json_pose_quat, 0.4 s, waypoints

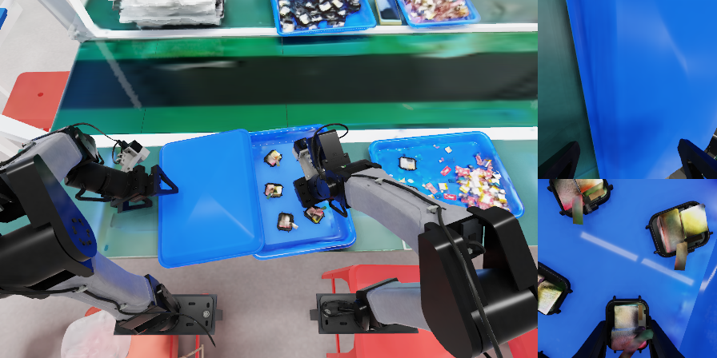R 283 -103 22, 33 17 -93, 41 -91 -3, 37. L 255 252 50, 7 -57 -82, 12 -81 57, 91. Camera -5 1 704, 42 -1 -91, -1 -100 1
{"right": {"position": [0.283, -0.103, 0.022], "rotation": [0.053, -0.961, -0.202, -0.182], "gripper": 0.037}, "left": {"position": [0.255, 0.252, 0.050], "rotation": [0.300, 0.951, 0.071, 0.016], "gripper": 0.091}}

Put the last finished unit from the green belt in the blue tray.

{"right": {"position": [0.290, -0.103, 0.020], "rotation": [0.042, -0.960, -0.196, -0.195], "gripper": 0.061}, "left": {"rotation": [0.302, 0.951, 0.071, 0.014], "gripper": 0.092}}
